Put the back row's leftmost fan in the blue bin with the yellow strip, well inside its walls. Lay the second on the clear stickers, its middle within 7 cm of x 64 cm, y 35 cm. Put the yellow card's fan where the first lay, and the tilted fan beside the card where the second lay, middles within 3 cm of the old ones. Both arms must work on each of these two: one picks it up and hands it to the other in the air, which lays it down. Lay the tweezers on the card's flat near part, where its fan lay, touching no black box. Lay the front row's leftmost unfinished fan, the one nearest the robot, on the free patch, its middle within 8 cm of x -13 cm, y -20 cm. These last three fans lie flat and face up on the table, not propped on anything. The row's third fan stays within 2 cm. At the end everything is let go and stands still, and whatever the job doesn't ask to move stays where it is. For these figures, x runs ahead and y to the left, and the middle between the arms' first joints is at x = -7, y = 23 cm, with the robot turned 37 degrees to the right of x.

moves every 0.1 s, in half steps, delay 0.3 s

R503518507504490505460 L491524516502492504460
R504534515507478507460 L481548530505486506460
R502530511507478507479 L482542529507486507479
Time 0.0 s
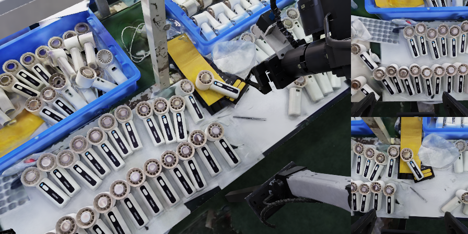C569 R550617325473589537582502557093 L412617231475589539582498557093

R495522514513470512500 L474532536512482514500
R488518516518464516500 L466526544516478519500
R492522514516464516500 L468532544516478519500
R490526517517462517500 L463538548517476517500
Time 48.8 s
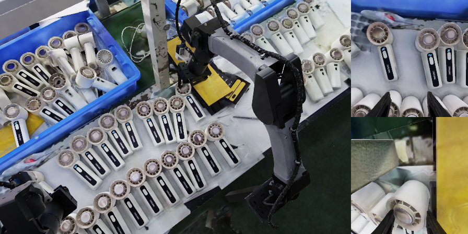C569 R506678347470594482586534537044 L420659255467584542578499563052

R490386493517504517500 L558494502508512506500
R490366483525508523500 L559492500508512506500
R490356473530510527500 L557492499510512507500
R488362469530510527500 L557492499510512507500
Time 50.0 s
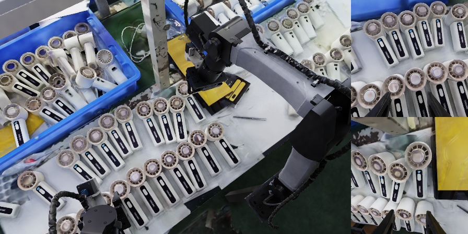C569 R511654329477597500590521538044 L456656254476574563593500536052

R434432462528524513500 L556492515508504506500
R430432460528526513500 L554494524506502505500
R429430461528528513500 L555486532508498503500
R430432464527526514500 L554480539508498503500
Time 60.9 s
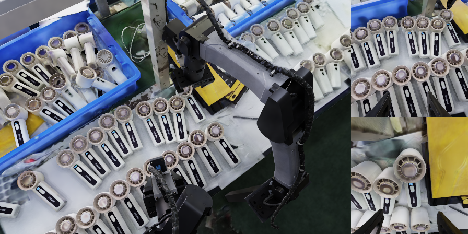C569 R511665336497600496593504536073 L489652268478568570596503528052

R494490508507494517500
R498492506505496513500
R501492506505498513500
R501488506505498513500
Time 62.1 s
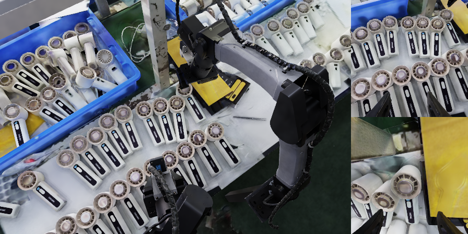C569 R511667343482598503591516538073 L489652268478568570596503528052

R503498492
R501504496
R502504497
R501504498
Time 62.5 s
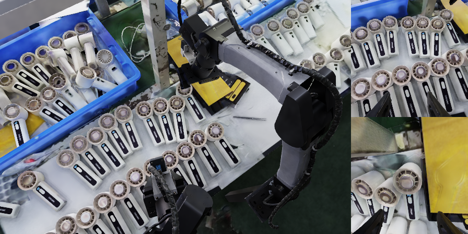C569 R511664342480598504591517538073 L489652268478568570596503528052

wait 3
R491520509492498497500
R482536519485496494500
R473552525480496490500
R475560524478496489500
R487550511480496490500
R494540501486498492500
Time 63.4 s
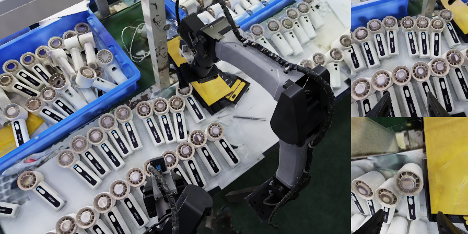C569 R509666344481598501591517539073 L489652268478568570596503528052

R497532498491498496500
R497532498492500497500
R496534499494500498500
R496536499
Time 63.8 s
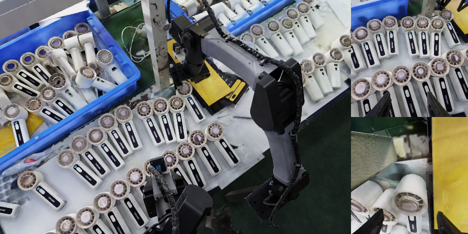C569 R506673346485599493591517539073 L489652268478568570596503528052

R496538499
R496542499
R496542499
R494538501
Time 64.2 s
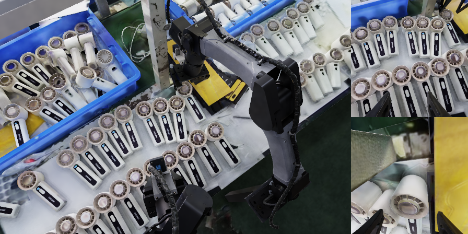C569 R506675346485599492590517539073 L489652268478568570596503528052

R497532500
R497530500
R498528499
R498526499
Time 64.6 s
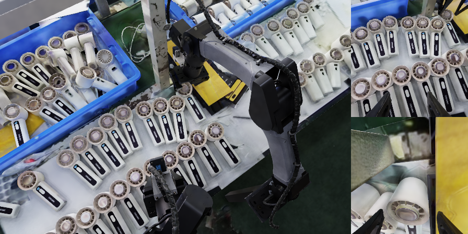C569 R506677346485598492590517539073 L489652268478568570596503528052

R498526499
R500522497
R498514499
hold
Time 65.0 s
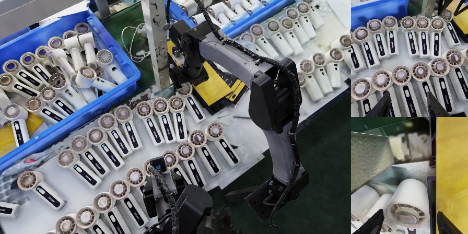C569 R506678346485598492590517539073 L489652268478568570596503528052

hold
hold
R498500499500500500470
R498500499500500500470
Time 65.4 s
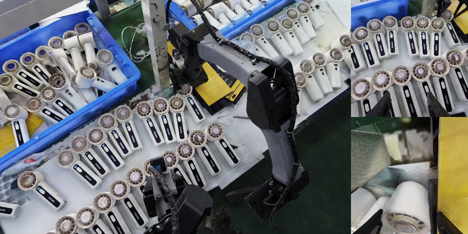C569 R506681346486599490591517539073 L489652268478568570596503528052

R500500500501500498484
R500500500501500498486
R500500500501500498486
R500500500501500498486
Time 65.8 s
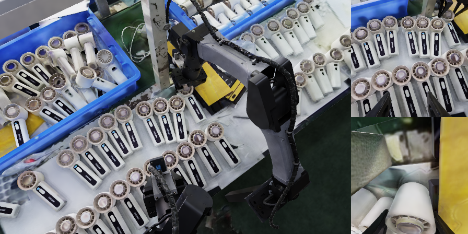C569 R505681346485598490591517539059 L489652268478568570596503528052

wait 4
R502470501
R503442502503500502490
R511406495509500504490
R515378489514502508490
R525354469522504511490
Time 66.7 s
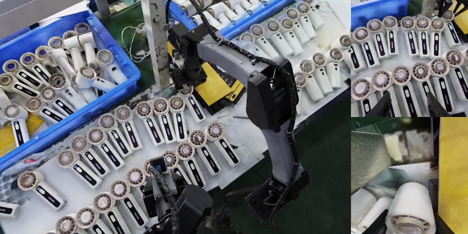C569 R506680346486599491591516538059 L489652268478568570596503528052

R531336453530504517490
R527340435533506516490
R516354433534510517490
R492390435532512513490
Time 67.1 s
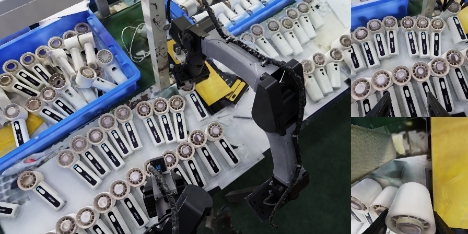C569 R508670344485599495591515539059 L489652268478568570596503528052

R477418436527516510490
R472438450524516508490
R463452456523520506490
R459456458523522506490
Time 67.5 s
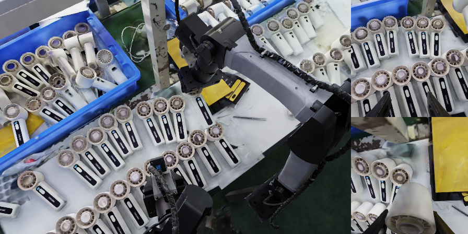C569 R509651331481598509591514540059 L489652268478568570596503528052

R458456460521522508490
R454456457523522509490
R455454460523524509490
R456454466523524509490
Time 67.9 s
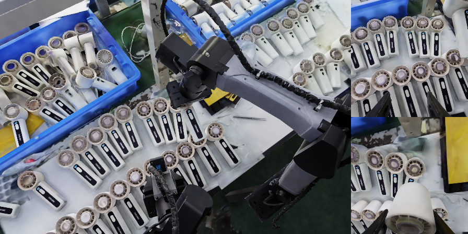C569 R501649320484597516592509537059 L489652268478568570596503528052

R451452465522524511490
R454458472519524508490
R461466475518524506490
R474470484515522503490
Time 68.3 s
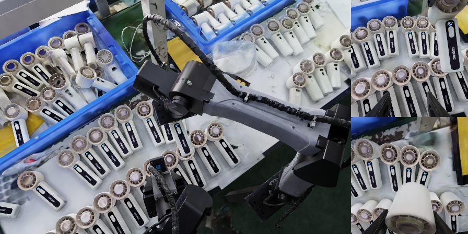C569 R493647309485596524594507533059 L489652268478568570596503528052

R483470490514520505490
R486466495514516505490
R487466498514514505490
R488466499511512505490
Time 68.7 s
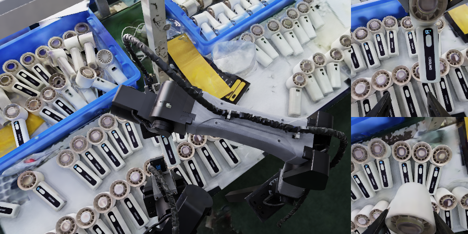C569 R485646302487595530596505526059 L489652268478568570596503528052

R492470501511510505490
R495470504511510505490
R493470503511508505490
R490468503511508505490
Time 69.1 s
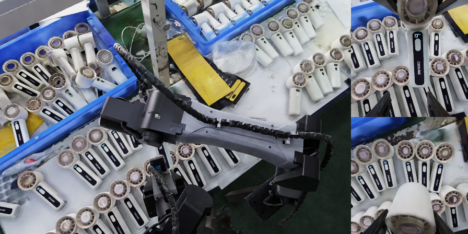C569 R482646299488594533597504523059 L489652268478568570596503528052

R492470504511508505490
R499470509508506506490
R503472512508506506490
R504470515508504506490
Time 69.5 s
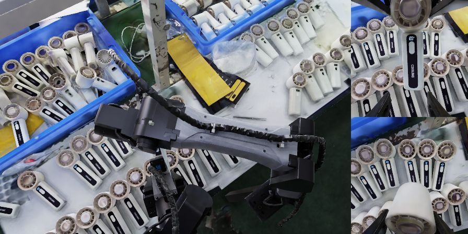C569 R480645297489593535598504521059 L489652268478568570596503528052

R504470515508504506490
R504470515508504506490
R504470515508504506490
R502472514506504505490
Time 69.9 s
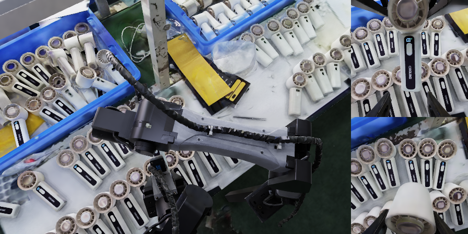C569 R480645297490593535598503520059 L489652268478568570596503528052

R502476511504502505490
R504484508
R505492504
R503494502
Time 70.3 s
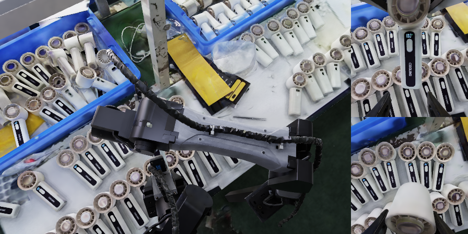C569 R480643298489592537598504519059 L489652268478568570596503528052

R503494502
R503494502
R503494500
R503496500
hold
R501504498
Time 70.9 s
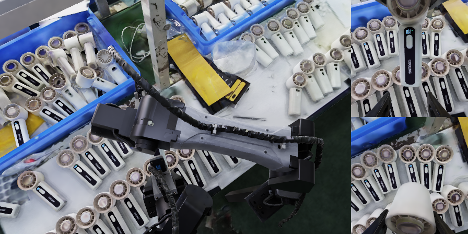C569 R480642298488592538598505519059 L489652268478568570596503528052

R501506498
R501506498
R501506498
R501506498
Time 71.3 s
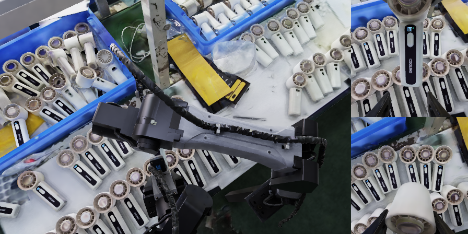C569 R481641298488592538598505519059 L489652268478568570596503528052

R501504498
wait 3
L501512516501502498506
L499520529501502498506
L499528536
L495528534
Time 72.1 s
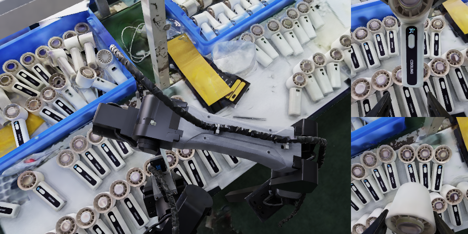C569 R481642298488592538598505519059 L489652268478568570596502528053

L495524528
L494518523
L493516520
L490518517
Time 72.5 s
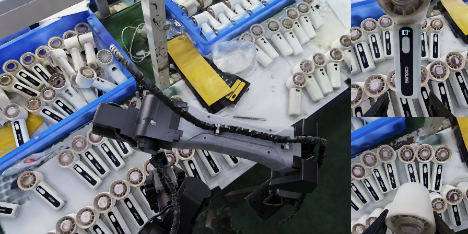C569 R481642298488592538598505519059 L490656273479568570596501528057

L491520516
L489522515
L490520510
L491516506
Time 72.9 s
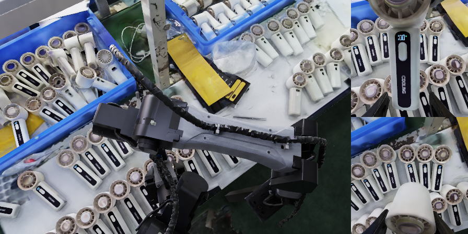C569 R481642298488592538598505519059 L489657276480568571596500527057

L492514501
L490514500
L491514499
L490514497
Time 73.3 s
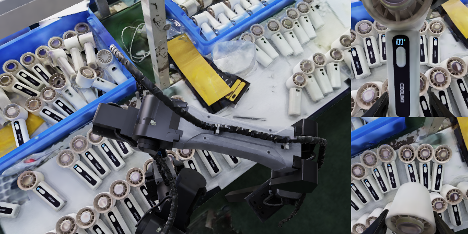C569 R481642298488592538598505519059 L489658277480567571596500527057

L491512499
L496508499
hold
hold
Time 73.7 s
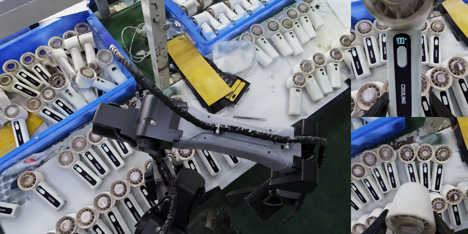C569 R481642298488592538598505519059 L489659277479568571596501527057

hold
hold
L500500500500500500467
L500500500500500500467
L500500500500500500483
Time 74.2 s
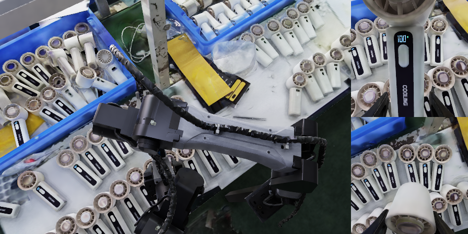C569 R481642298488592538598505519059 L488659277479568570596502527057

L500500500500500500486
L500500500500500500486
L500500500500500500486
hold
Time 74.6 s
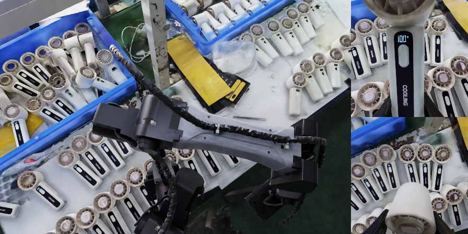C569 R481642298488592538598505519059 L488659277479568570596502527039

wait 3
R500500500500500500516
R498500499500500500516
R500500500500500500512
R499500502 L499492502
R499500502 L499486504506498499490
L498486506506498499490
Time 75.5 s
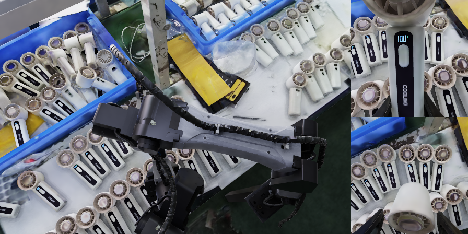C569 R481642298488592538598505519073 L488661276479570569596503526039

L499486504506498499490
L499486504506498499490
L499486504506498499490
L499486504506498499490
R510476497509502504500 L502492497506498499490
R519450494519502511500 L507500487506498499490
R540452516525502510500 L485500472
R555460537526502509500 L469500458
R555480554524504505500 L459494458
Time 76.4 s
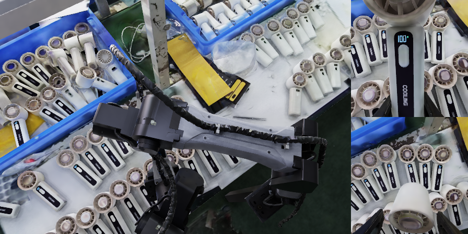C569 R482640298488591539598505519073 L488661276479569569596503527039

R553496563522500501500 L448490463
R555502564520496500500 L437494464501496498490
R552500557519492501500 L440500464
R555496547516482502500 L439502468495496496490
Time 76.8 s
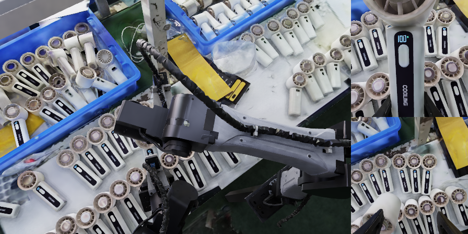C569 R491635302485587547598506519073 L484661270479568570596502527039

R558498539512474501500 L437506472492496497490
R554502531508470499500 L439512476491494496490
R550506519504464498500 L435516478488492496490
R545512510500458497500 L432518481485488494490
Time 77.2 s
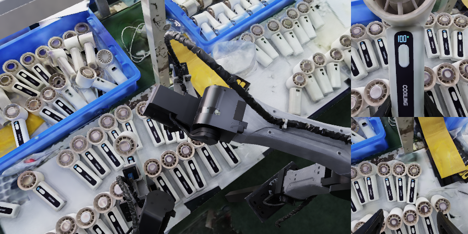C569 R505637310485584552597502524073 L470659265474566570594501534039

R535516503498460496500 L440518484486490492490
R534514500495458496500 L439518486486488492490
R537516497495454496500 L438512490487488491490
R536518498494458495500 L444510492490490490490
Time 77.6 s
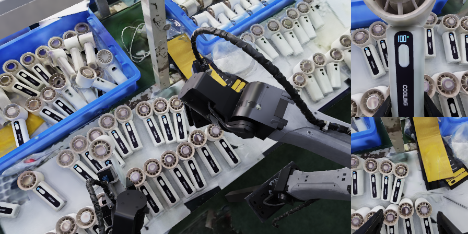C569 R516638313481584551594500535073 L459660263468569565590501543039

R538516495494456495500 L439506496490488490490
R538516495494452495500 L440504501490488490490
R537520492494456495500 L445502505491488491490
R541520490494454495500 L440506504490488490490
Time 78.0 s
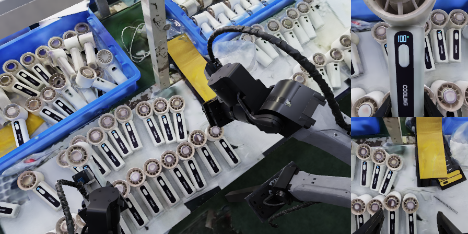C569 R526639314475586544586498552073 L445662260462573557584501554039

R543522489492452494500 L437510502490488490490
R540524489490454493500 L442508502491488489490
R541528488490452493500 L440512504491488489490
R543532484490448493500 L439518506489488487490
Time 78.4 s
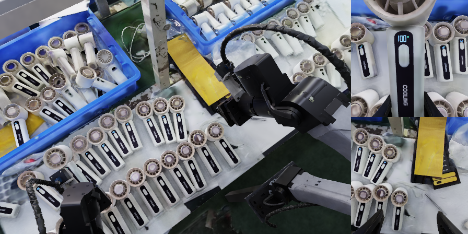C569 R535641315472588539577496563073 L434662260458576550578502562039

R540530485491454496500 L445518508491490489490
R542532486491450496500 L457542511488492486490
R543538489491446496500 L472562515487498483490
R534536490490452497500 L483560517490500483490
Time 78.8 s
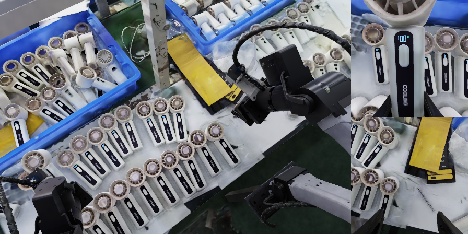C569 R546645316471591530564495576073 L419664259454579541569503572039

R533550495488450496500 L492562519493502483490
R534558497487448498500 L497558525496504485490
R528556498488456499500 L500550527498506486490
R523562502488456499500 L504546522498506486490
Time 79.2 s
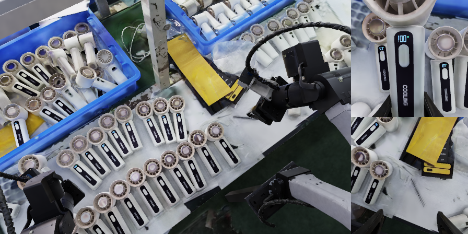C569 R555649317470593523549494587073 L415674258458585532566505575039

R515562506492458501500 L503534520499504487490
R516564509492462501500 L503528520501504488490
R511552508493470503500 L504524518500504490490
R505542511496474505500 L505522513500504490490
